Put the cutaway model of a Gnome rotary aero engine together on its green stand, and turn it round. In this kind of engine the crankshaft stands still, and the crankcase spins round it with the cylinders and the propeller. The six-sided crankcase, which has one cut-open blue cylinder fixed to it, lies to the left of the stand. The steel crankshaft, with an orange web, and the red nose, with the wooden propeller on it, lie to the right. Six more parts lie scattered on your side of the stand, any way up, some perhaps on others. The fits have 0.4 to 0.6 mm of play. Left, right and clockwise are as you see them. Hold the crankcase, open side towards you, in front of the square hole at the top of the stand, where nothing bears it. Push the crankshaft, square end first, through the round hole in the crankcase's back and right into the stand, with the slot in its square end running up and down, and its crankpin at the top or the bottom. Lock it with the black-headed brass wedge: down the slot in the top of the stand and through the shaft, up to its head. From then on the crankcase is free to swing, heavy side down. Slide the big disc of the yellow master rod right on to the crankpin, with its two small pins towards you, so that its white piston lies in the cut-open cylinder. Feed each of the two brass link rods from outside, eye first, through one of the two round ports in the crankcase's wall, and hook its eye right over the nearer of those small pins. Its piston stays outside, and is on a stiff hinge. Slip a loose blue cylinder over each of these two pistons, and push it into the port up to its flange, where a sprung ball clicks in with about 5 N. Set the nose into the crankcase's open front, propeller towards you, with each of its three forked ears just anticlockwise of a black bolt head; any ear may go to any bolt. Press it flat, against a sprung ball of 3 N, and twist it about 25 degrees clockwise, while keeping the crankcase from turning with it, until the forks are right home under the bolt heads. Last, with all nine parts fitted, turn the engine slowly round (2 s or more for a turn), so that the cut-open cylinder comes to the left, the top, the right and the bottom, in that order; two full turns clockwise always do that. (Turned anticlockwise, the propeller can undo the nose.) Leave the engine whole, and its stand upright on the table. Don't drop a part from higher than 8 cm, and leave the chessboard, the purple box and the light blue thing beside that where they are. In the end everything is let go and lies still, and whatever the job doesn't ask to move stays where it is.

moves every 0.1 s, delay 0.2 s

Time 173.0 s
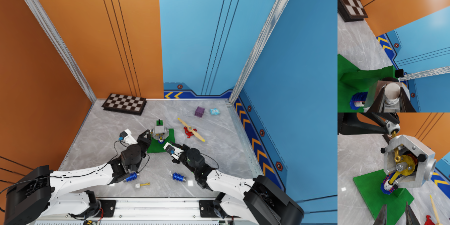C550 R498667333437524574558451565027 L470651343521515597543410505021

hold
L502499499
L503499497
L503499498
L502499498
hold
hold
L501499499
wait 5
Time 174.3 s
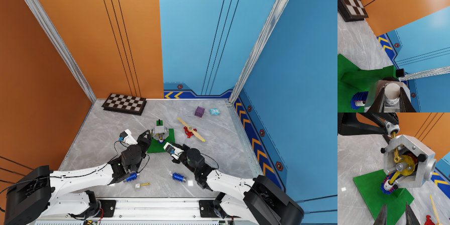C550 R498667333437524574558451565027 L470651343521515597543410505021

hold
hold
hold
hold
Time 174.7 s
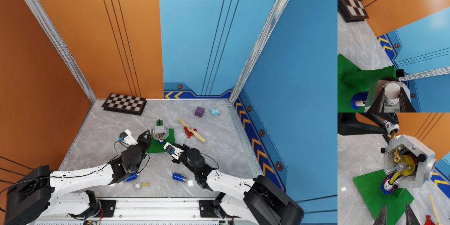C550 R498667333437524574558451565027 L470651343520515597543410505021

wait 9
L500499502
L499499503
L499499504
L500499503500500499490
L500500503
L500500503
L499500503
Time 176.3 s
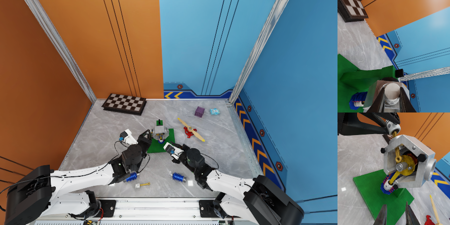C550 R498667333437524574558451565027 L471651343520515597542410505021

L499499503
L501499502
L503499500
L503499499
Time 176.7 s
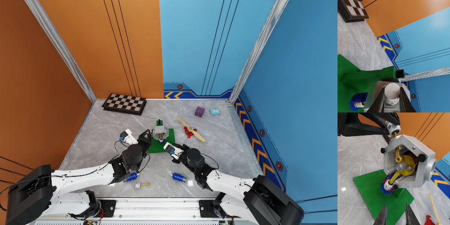C550 R498667333437524574558451565027 L470651344520515597543410505021

L502499498
L502499498
L501500499
L501499499
hold
L502500498
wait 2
L498499502
L496499505501498500490
L497499505
L498498505
L497499506500498502490
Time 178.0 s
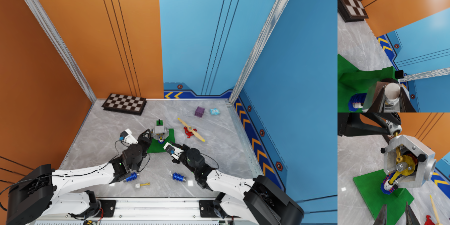C550 R498667333437524574558451565027 L471651344520515597542409505021

L497500507500498503490
L498501506500498505490
L498501504499499507490
L499501502499500509490
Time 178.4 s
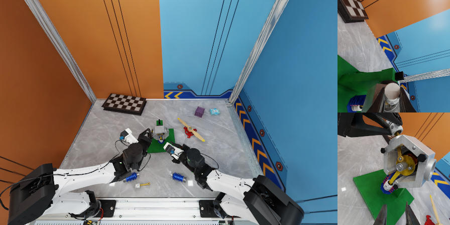C550 R498667333437524574558451565027 L470651345519515597542409506021

L499502500499500510490
L500500500500500500490
L500500500500500500490
hold
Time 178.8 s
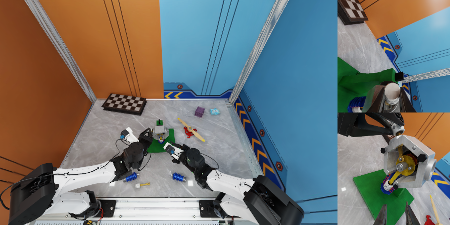C550 R498667333437524574558451565027 L471651346519515597545411505021

hold
L500501499500500503490
L501502499499500506490
L501502499499500509490
L500502500499500511490
L499503500499500512490
L499503500499500512490
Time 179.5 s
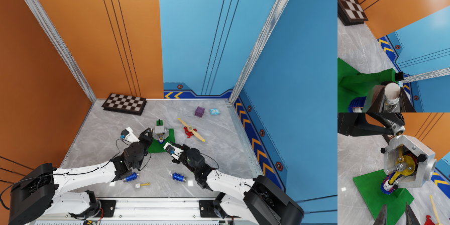C550 R498667333437524574558451565027 L471650346518516597547412506021

L498504499498499513490
L498504499498499513490
L497505499498499514490
L496506500498499514490
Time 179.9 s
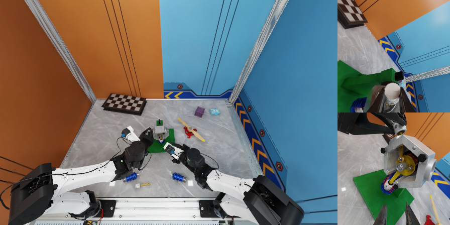C550 R498667333437524574558451565027 L472650346518517597553415505021

L495506500498498514490
L495507499498498515490
L495506499498498514490
L495506500498498513490
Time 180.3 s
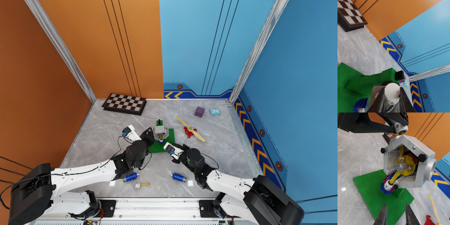C550 R498667333437524574558451565027 L472649346517519597558419505021

L495505500499498511490
L494506500499498509490
L494506500499498508490
L494506500499498507490
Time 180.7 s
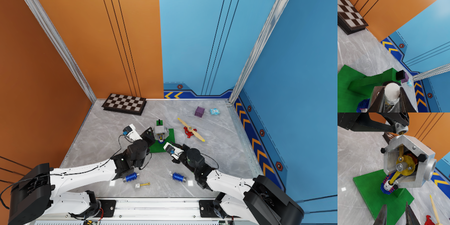C550 R498667333437524574558451565027 L472649346516520597563423506021

L495506500499498507490
L496505500499498506490
L497504500499499504490
L498503500
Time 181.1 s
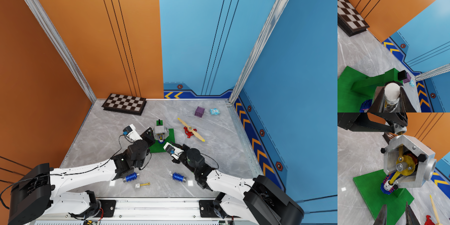C550 R498667333437524574558451565027 L472650346514521597566425506021

L500502500
hold
hold
hold
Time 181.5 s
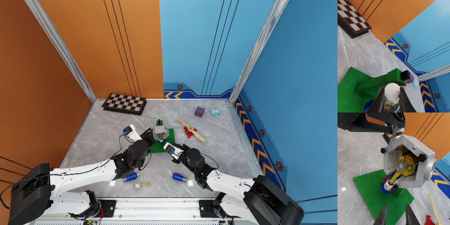C550 R498667333437524574558451565027 L471650345513522597568427507021

R500500500500500500518 L501500500500500500524
R500499500500500500518 L501500500500500499524
R500500500500500500510 L499500501500500499520
L497499502
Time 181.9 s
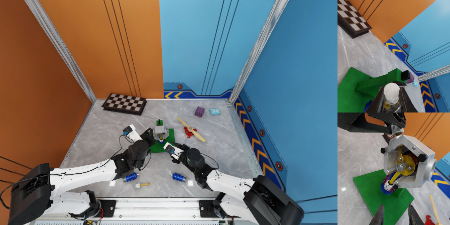C550 R498667333437524574558451565039 L471651345513522597569428508033

L497498501500499499500
L497499501
L498499498
L498498494
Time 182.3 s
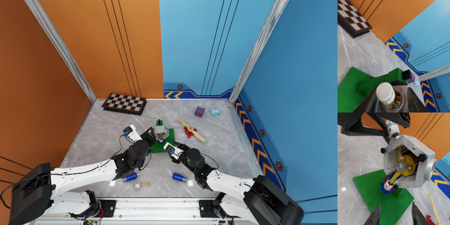C550 R498667333437524574558451565044 L471651345512523597569428508043

L495498491500498500500
L491499488500497500500
R502509498496500497500 L489502478498498505500
R504517496493501494500 L487504469496500509500
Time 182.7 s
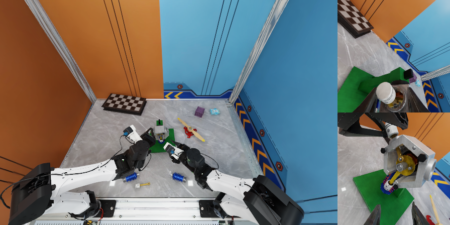C550 R498667333437524574558451565044 L471652345511524597571430509043

R501525490488499490500 L476505468494501515500
R499527485485498488500 L465506472493501520500
R490518479483495487500 L455509481491500524500
R483511474482493486500 L450513487490500527500
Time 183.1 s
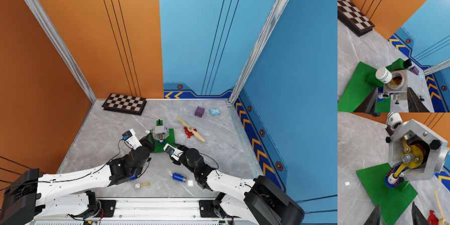C550 R498672332438533571554452569044 L470651336513527595576436508043

R481509471481492485500 L450517490487501529500
R483512469480492483500 L452517490486503529500
R486518468479493480500 L455516488483506527500
R487520467479493478500 L458512487483508525500
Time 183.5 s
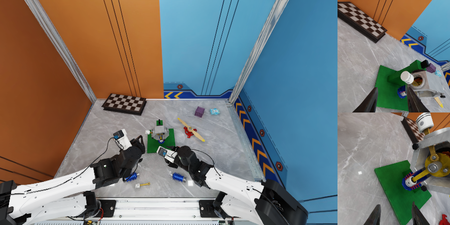C550 R491672325436549560542457580044 L456651333505537593588455514043

R488523467479493476500 L458506488483507520500
R490523466480493476500 L459504489484507518500
R492521467481494476500 L457502491484505514500
R493519468482494476500 L456501492485504512500
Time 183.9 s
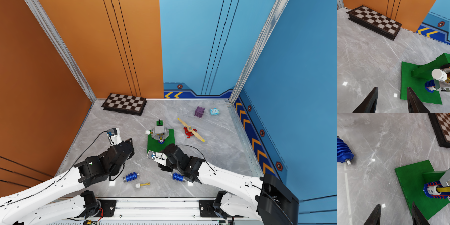C550 R482673317441568544526465590044 L443653331497551586596478516043

R498516475486496480500 L467502492488504508500
R500515475487496480500 L469505489486508508500
R500515474487496480500 L468508487484511508500
R498512476489496481500 L470507488485511507500
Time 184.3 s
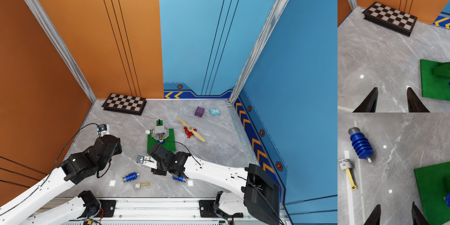C550 R476676309452583529513473596044 L428652330490561579598492519043

R498511476489496481500 L471506487485514504500
R500511475489496480500 L472506487484517503500
R500510476490496480500 L471506488485516501500
R498510476491496481500 L473504488488516499500
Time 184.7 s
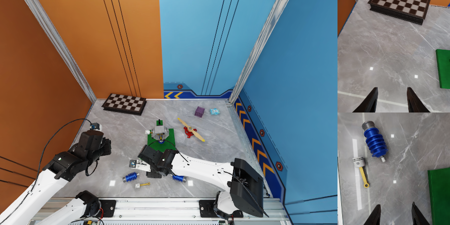C550 R472677304464591520504480598044 L415654328488572568599501515043

R498509477491496482500 L476504489490516497500
R495508478492496482500 L473503491491514496500
R500508482493497485500 L484501494495513496500
R500509477492496481500 L500499498498513496500
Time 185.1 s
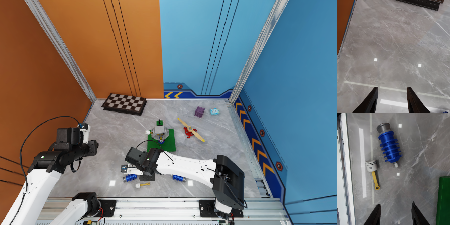C550 R466678299475596512496486599044 L400656324490581558599503512043

R502510474491495477500 L511497499501511497500
R501509476492495479500 L512496500502508497500
R505510478493496481500 L508495501503505497500
R509508482494498484500 L507495501503504497500
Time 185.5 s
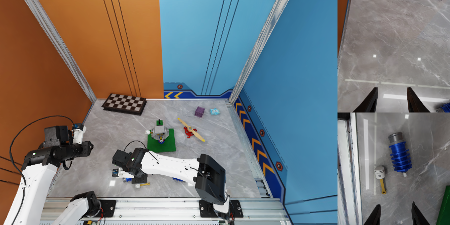C550 R459679295486599507489491599044 L396657323496584554600502505043

R506506485495498486500 L506495501503503497500
R504506486495498488500 L505495501503502498500
R506507486496498489500 L503496501
R507507487496499489500 L501497501
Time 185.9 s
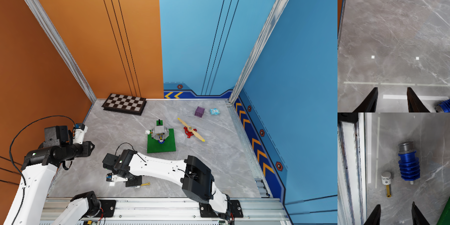C550 R456680292494600505485495599044 L398657323499584555600500501043

R507507487496499490500
R505506488496499490500
R506507488496499491500
R508506489496499491500
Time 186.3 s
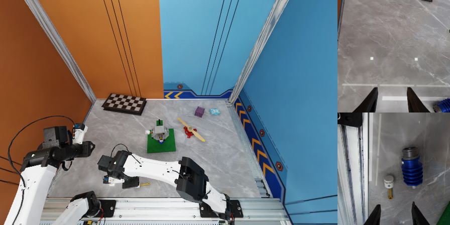C550 R453681291497600504483496598044 L398656323501583556600499500043

R511507490496500491500
R512506491497500492500
R512506491497500493500
R512506491497500493500
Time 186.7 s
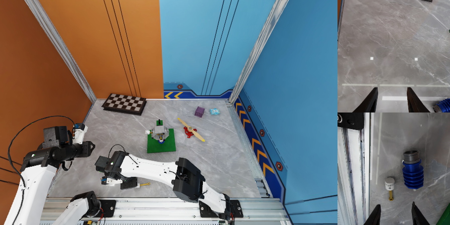C550 R452681290499600503482497598044 L398656323501583556600499500043

R512506491497500493500
R511506492497500493500
R508505494497500495500
R505503497498500497500
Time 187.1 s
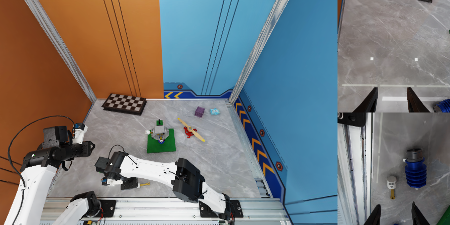C550 R453681289502600502482498598044 L398656323500583556600499500043

hold
hold
R499498501
R499498501
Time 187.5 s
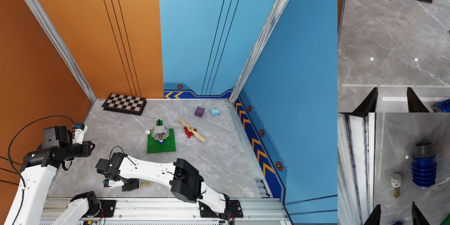C550 R455683288506600500482501598044 L398656324500583556600500500043

R499499501
R499498501
R498498501
R499499501
R499499501
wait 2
R492506502501500504500
R485513504502500507500
R487523503502499506500
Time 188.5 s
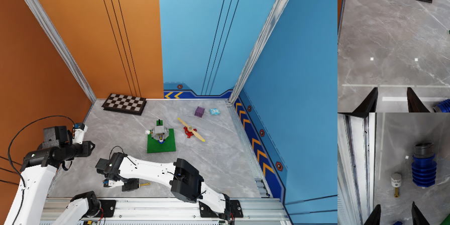C550 R455683288505600500482501598044 L398656324500583556600500500043

R492528502501499504500
R494527501501499503500
R497523501501499502500
R499519500500499501500
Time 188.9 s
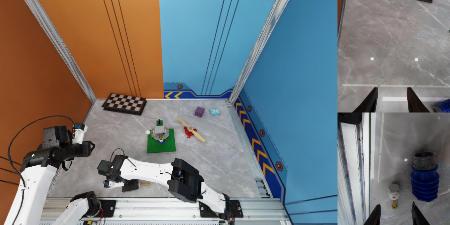C550 R453689288502600501482500598044 L398656324500583556600500500043

R502516499500499499500
R503514499
R504514499
R506516498500499497500
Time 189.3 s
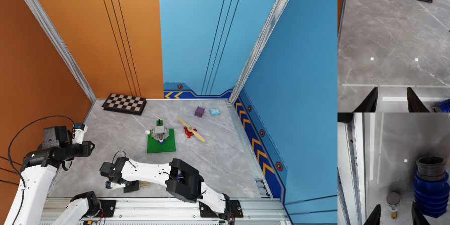C550 R453694288501600501482499598044 L398656324500583556600500500043

R506515498499499497500
R505514499
R505514499
R505512499500499497500
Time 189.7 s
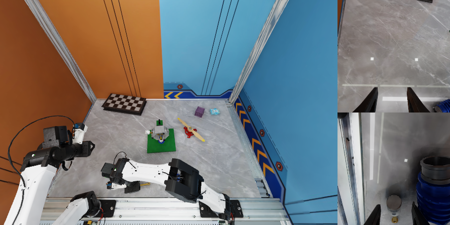C550 R454696288502600501482499598044 L398656324500583556600500500043

R503510499
R503509499
R503509499
R503508499
R503507499
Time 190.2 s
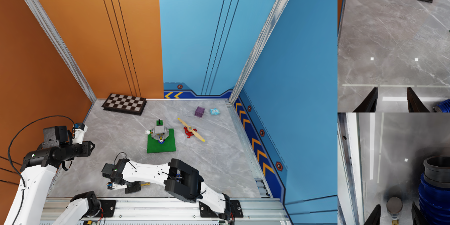C550 R454697288502600501482500598044 L398656324500583556600500500043

R503505499
R502503500
hold
hold
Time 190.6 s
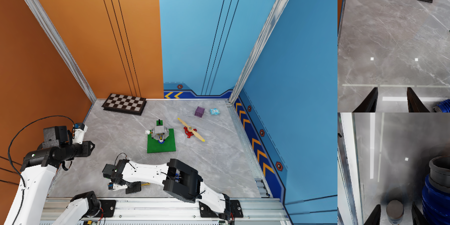C550 R455699288504600500482500598044 L398656324500583556600500500043

hold
hold
R500500500500500500460
R500500500500500500460
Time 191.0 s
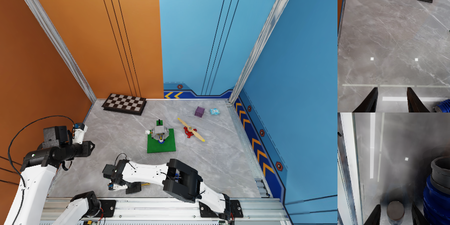C550 R455699288504600500481500598044 L398656324500583556600500500043

R500500500500500500478
R500500500500500500480
R501500500500500500480
R500500500500500500480
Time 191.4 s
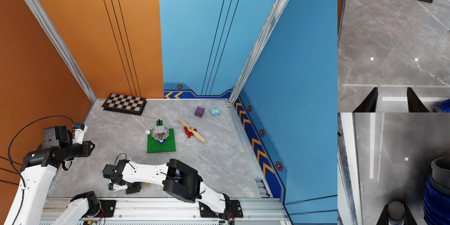C550 R455699288504600500481500598021 L398656324500583556600500500043

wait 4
R497489502501503502490
R493477505502505504490
R497466513505511509490
R502455521507517514490
R503458520507516513490
R506456523508518516490
R508461526509521517490
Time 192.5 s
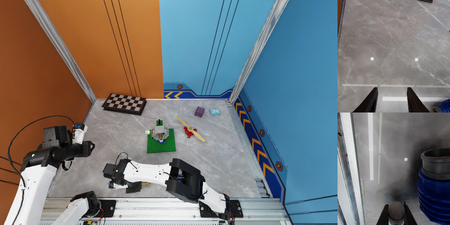C550 R456695289501600503487497599021 L398656324500583556600500500043

R516466526509523518490
R515463529509525520490
R510461530510525522490
R508461531511525523490
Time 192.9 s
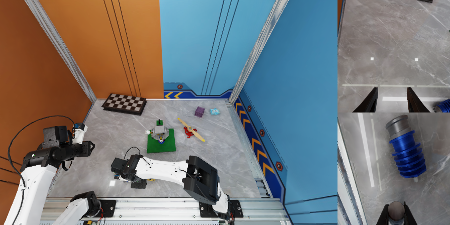C550 R463688294493599510505490599021 L398656324500583556600500500043

R508462530511525524490 L495499502501496501500
R510464530510525523490 L489497504502491502500
R509463531510525524490 L505500503504496503500
R508462532510525525490 L522502502505502504500
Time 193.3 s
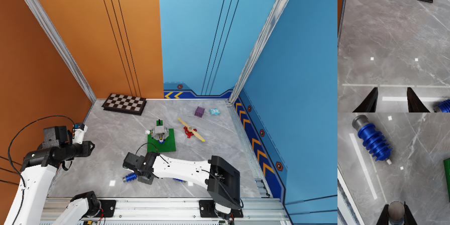C550 R470682300481596521527485595021 L398656324499583556600500501043

R507464529509523523490 L538506501508506505500
R505466526508521522490 L541508500510504504500
R503467525508519521490 L538508501512501504500
R501472520507515517490 L523504504510497503500
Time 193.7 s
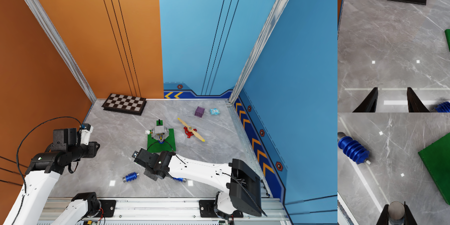C550 R476676307472591532548485586021 L406656324500580560600504495043

R502471521507515517490 L522502507513494502500
R503469522507516518490 L523500509516493500500
R507468523508517519490 L532502508518494500500
R508466524508517520490 L534500508519495497500
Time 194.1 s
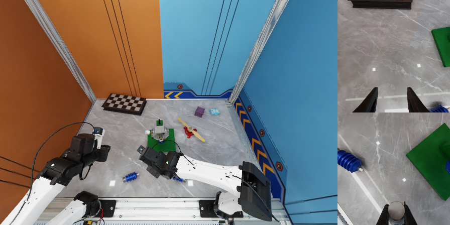C550 R478673310468586538559487579021 L419659323501574567599508490043

R507465524509517521490 L533498509520494495500
R507466524508517521490 L534497509520494494500
R503469520507514518490 L522497509516493495500
R503469520507514518490 L523498508515494493500
